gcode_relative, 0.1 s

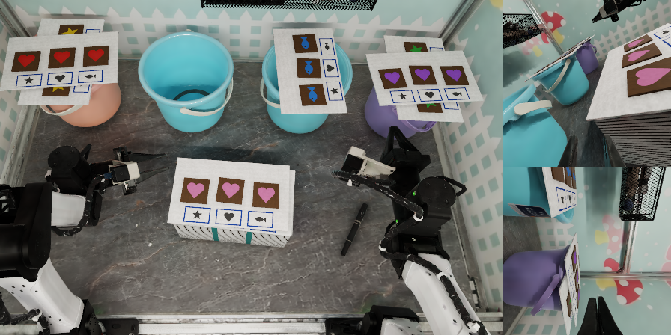R 372 -323 242, 100 0 -1, 1 0 100, 0. L 352 163 132, 25 -97 0, -84 -22 -49, 19. Camera 3 -1 873, 42 -4 -91, -1 -100 5

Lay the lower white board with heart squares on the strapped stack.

T2 G91 G1 X-0.8 Y-2.2 Z-0.1 A-0.2 B1.1 C-0.3 S19.5
